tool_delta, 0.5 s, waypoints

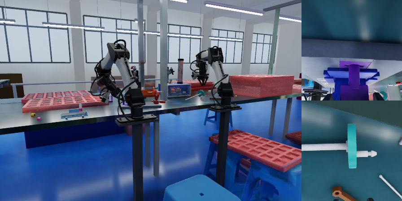R 463 167 1672, 11 99 10, 74 -15 66, 27. L -199 226 1284, 59 79 15, -26 1 97, 40. Camera 288, 0 18 98, 100 0 0

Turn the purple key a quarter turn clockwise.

R500500500500500500499 L498498457499510523501
